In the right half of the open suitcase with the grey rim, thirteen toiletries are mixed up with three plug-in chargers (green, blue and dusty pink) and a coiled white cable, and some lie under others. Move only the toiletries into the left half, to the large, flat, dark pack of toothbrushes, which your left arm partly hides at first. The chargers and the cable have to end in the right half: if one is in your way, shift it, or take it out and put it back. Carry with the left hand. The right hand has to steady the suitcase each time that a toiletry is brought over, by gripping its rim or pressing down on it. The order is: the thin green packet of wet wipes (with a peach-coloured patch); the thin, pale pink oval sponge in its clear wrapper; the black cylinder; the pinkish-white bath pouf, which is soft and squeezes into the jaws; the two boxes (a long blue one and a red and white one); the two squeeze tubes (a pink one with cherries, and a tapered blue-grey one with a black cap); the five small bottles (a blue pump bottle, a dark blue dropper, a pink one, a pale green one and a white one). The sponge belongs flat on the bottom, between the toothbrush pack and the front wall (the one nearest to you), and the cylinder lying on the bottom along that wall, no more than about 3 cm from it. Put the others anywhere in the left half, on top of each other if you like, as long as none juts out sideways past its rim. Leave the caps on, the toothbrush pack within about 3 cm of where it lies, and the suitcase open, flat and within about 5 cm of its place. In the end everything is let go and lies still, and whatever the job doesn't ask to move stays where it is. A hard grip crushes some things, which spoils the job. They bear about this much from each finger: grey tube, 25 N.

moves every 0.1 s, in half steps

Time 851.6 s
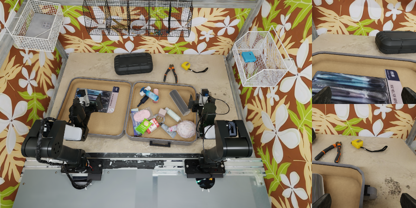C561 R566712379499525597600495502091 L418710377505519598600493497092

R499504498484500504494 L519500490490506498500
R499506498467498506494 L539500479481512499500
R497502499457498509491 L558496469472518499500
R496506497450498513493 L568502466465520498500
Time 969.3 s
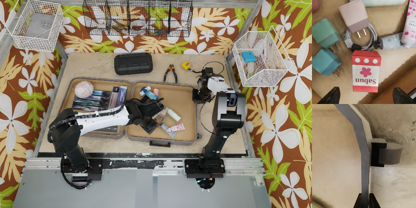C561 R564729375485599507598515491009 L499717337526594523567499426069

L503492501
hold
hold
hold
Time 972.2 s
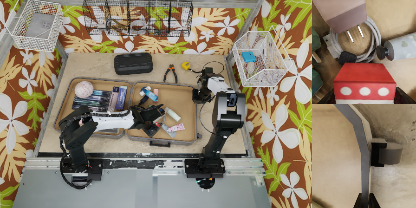C561 R564729375485599507598515491009 L501733338529593522565498424069

hold
L501498502499500498460
L501498502500500500460
L503498501500500500460
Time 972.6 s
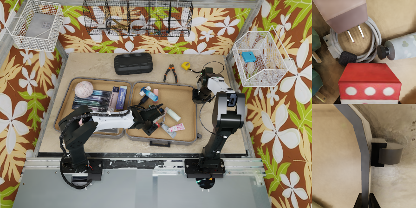C561 R564729375485599507598515491009 L501733339529593521565497424041

L503498501500500500460
L503498501500500500460
L503498501500500500460
hold
hold
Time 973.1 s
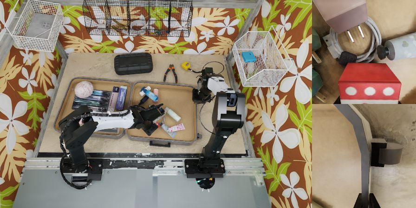C561 R564729375485599507598515491009 L501733339529593521565497424041

hold
hold
L500476500
L499454498
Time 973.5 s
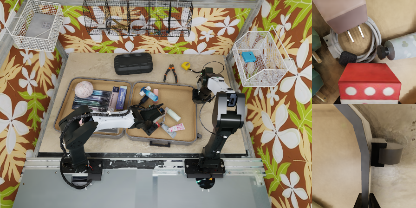C561 R564729375485599507598515491009 L501733339528594521565497424041

L496430497
L491410496
L472402499502504499490
L455402501503508501490
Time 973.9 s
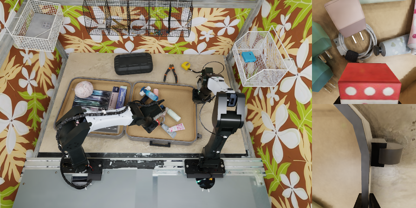C561 R564729375485599507598515491009 L501723339528594520564497424041

L431422507502516508490
L416444509502522512490
L411460507501526515490
L409466503501530515490
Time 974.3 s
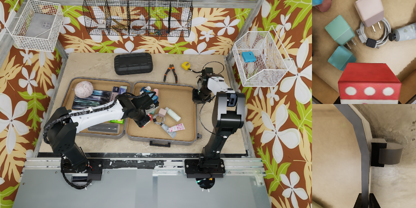C561 R564729375485599507598515491009 L490716343525595520559501420041

L409474499499532514490
L405482496499534514490
L404490495497534515490
L406494494497536515490
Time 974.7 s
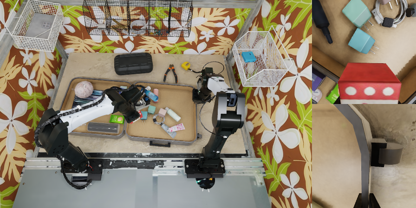C561 R564729375485599507598515491009 L478713346521596517551504414041

L410496493496536514490
L410496493497538511490
L411498491496538509490
L413498490496538509490
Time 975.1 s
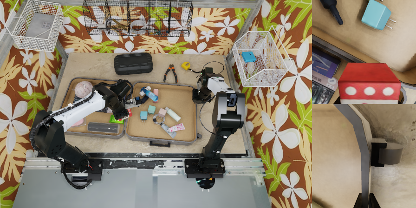C561 R564729375485599507598515491009 L464714349516598513539506408041

L415498489495538507490
L417500490494538506490
L416502488493538504490
L420502486493540504490
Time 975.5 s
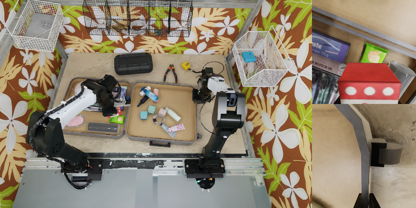C561 R564729375485599507598515491009 L450714353513599509527505404041

L424504484492540502490
L426506485493540499490
L426512485492540498490
L428518484489540497490
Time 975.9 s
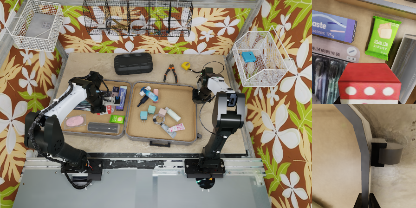C561 R564729375485599507598515491009 L437715356513599508514506401041

L434530483488542495490
L439538483486542494490
L465528478490534494490
L483536477492526493490
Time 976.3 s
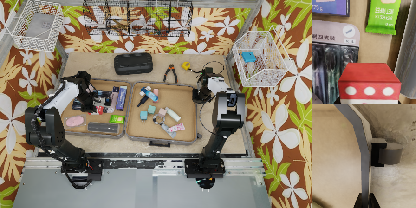C561 R564729375485599507598515491009 L424719358513599502500502400041

L497542477494520492490
L500548479494514492490
L501536481494508494490
L505528484496506493490
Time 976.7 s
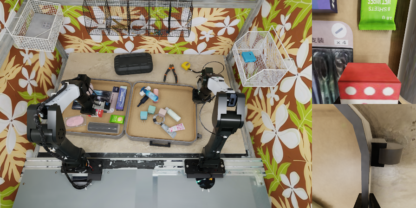C561 R564729375485599507598515491009 L423726357514599500492501400041

L510526485496504493490
L510530481494502494490
L511530478494502494490
L511524478494502494490
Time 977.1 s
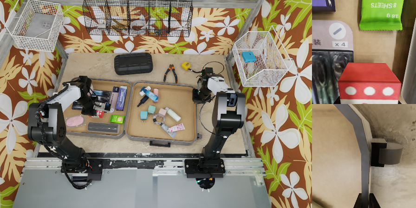C561 R564729375485599507598515491009 L423729357514599501492502400041

L512522480494502494490
L511524478494502494490
L512522476492502493490
L512516476492502493490
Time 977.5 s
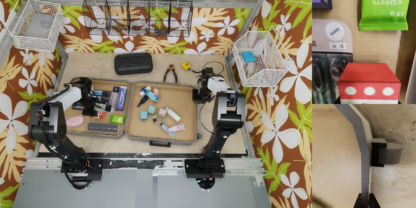C561 R564729375485599507598515491009 L423732357514599501492502400041

L513510477493502495490
L512506476494502494490
L512506476493502495490
L511506474492500493490
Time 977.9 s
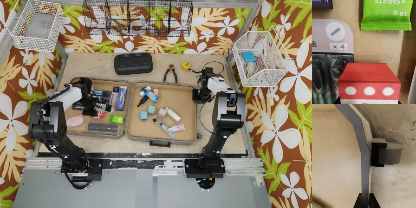C561 R564729375485599507598515491009 L423732358514599501492502400041

L511504474492502493490
L507504476493500495490
L507500483495500496490
L503496489
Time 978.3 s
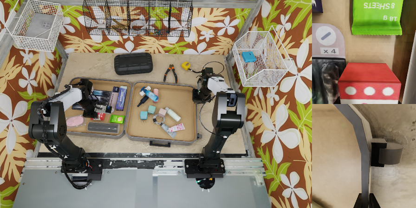C561 R564729375485599507598515491009 L424733355516599498492500400041

L502494495
L501494497
L500494500
L500496500
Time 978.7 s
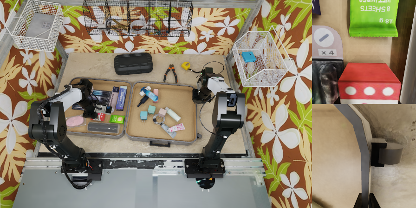C561 R564729375485599507598515491009 L424733355517598498492499400041

hold
hold
hold
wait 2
L498500501500500500521
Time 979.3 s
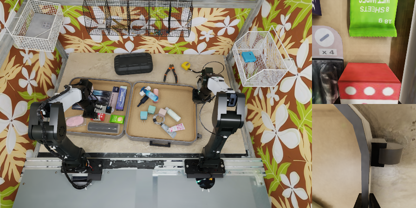C561 R564729375485599507598515491009 L424733354517598498492499400042

L498500501500500500521
L500500500500502500519
hold
hold
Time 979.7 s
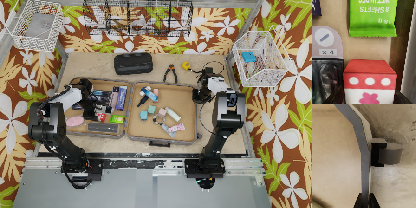C561 R564729375485599507598515491009 L424733354517598498491500400061

hold
L496478502
L496456500
L499432503
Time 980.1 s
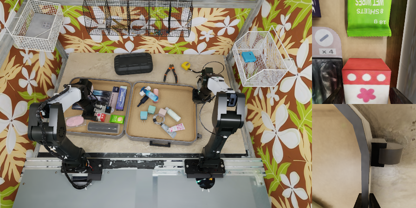C561 R564729375485599507598515491009 L424731354517598497491499400061

L505416504
L524424494498496501500
L542438485496492500500
L563458478493486499500
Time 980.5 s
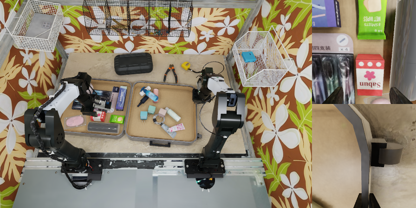C561 R564729375485599507598515491009 L428719355517598500490502401061

L571468480493482499500
L574476485493478499500
L577478491495476498500
L579482494496476497500
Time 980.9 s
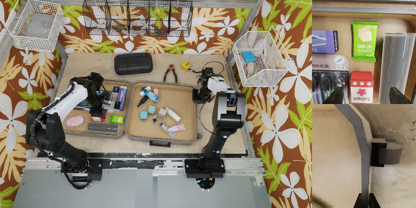C561 R564729375485599507598515491009 L438716351517598497493498400061

L580486496496476497500
L580492496496474497500
L580496498495474496500
L581502500495474496500
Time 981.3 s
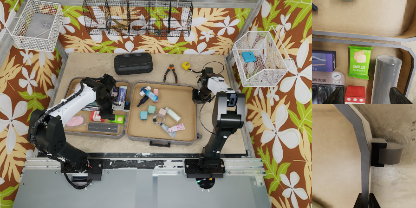C561 R564729375485599507598515491009 L452714347519598496500496400061

L584506505495474496500
L588508507497476495500
L591508508497476495500
L591508508497476495500
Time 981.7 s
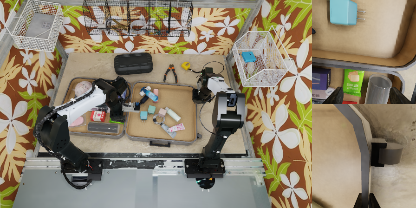C561 R564729375485599507598515491009 L463714345520598495506493400061

L591508508497476495500
L592508507499476494500
L592508507499476494500
L594508506499476494500
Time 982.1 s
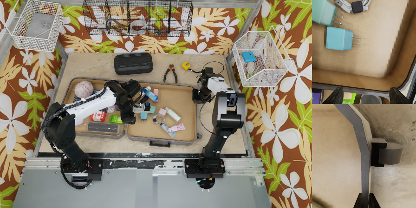C561 R564729375485599507598515491009 L477715343521597494514491401061

L595508508497476495500
L597510507497478495500
L596510505496478493500
L595512504496478493500
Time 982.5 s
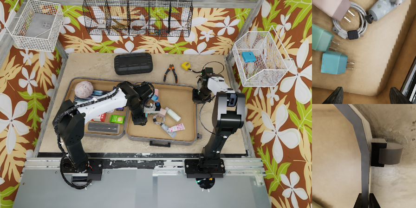C561 R564729375485599507598515491009 L490715341523597493520488403061

L594512502496478493500
L597510503496478493496
L598512502497478495500
L598512502497478495500
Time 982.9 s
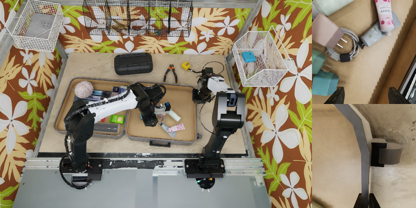C561 R564729375485599507598515491009 L503716340526596492527485405058

L596514501497480495500
L568514504498482496500
L561516504498484496500
L559514505498484496500
